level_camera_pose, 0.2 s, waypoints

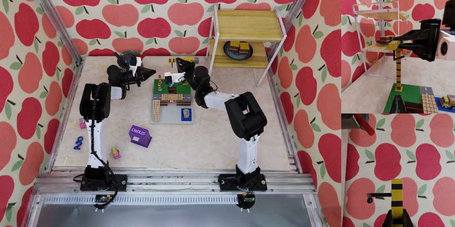R 26 738 692, -51 0 86, 0 -100 0, 12. L -96 789 672, 98 -9 17, 17 0 -99, 0. Camera 968, -1 87 48, 100 1 0
R506684423449500586500400500012 L476697418598491517517500401000

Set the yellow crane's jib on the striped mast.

R506685423447500585501400500000
